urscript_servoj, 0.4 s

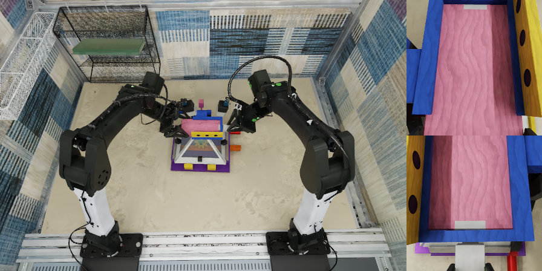R joints 16 107 92 -60 -35 -67, 363 -99 169, 3 61 -79, 100 -5 1, 19. L joints -19 111 95 -55 42 67, 369 58 169, -2 -71 -71, -100 4 -1, 70. Camera -102 -11 898, 51 1 -86, -1 -100 -2
servoj([0.2844, 1.8617, 1.6017, -1.0412, -0.6079, -1.1633]) # right
rq_move(201) # right
servoj([-0.3359, 1.9439, 1.6504, -0.9683, 0.7337, 1.1689]) # left
rq_move(63) # left

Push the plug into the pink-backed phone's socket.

servoj([0.3025, 1.8717, 1.5994, -1.0050, -0.6228, -1.1426]) # right
rq_move(255) # right
servoj([-0.3638, 1.9564, 1.6651, -0.9494, 0.7283, 1.1328]) # left
rq_move(178) # left
